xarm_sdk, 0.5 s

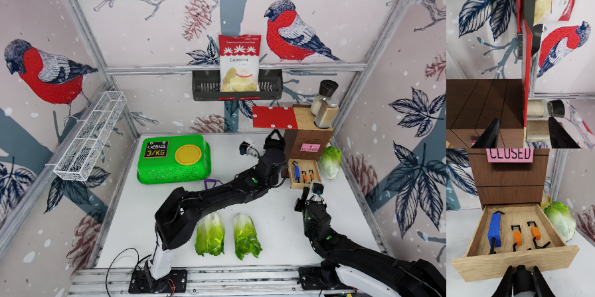R 284 -276 136, 95 -24 -19, -24 -97 1, 22. L 398 -126 332, 96 -26 0, 0 0 100, 51. Camera -130 67 884, 66 0 -75, -2 -100 -1
right.set_servo_cartesian([284.5, -275.8, 136.2, 178.1, -79.0, -12.2])
right.set_gripper_position(201)
left.set_servo_cartesian([397.9, -125.6, 332.1, 89.8, -0.3, 74.6])
left.set_gripper_position(472)

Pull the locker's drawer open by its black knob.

right.set_servo_cartesian([280.9, -277.4, 138.0, 179.9, -80.0, -14.8])
right.set_gripper_position(0)
left.set_gripper_position(477)
